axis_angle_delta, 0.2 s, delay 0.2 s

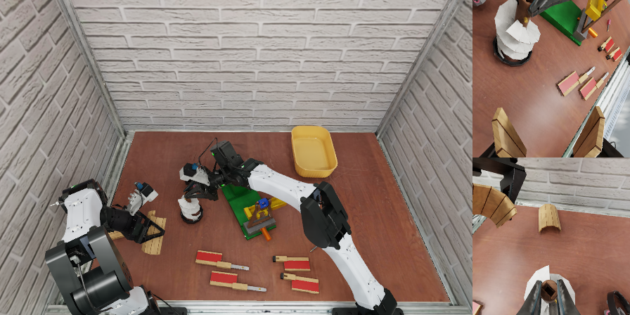R 341 222 143, -17 87 -46, 98 18 -1, 18. L 220 308 149, 16 -65 -74, -60 -66 45, 71. Camera -131 70 901, 63 0 -77, 0 -100 0

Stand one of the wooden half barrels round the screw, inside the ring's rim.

right position: 0.0 0.1 0.5; rotation: 0.83 -0.54 0.18 0.6; gripper: 0.0
left position: 4.4 -0.3 -1.5; rotation: -0.39 -0.88 -0.28 24.9; gripper: 3.0
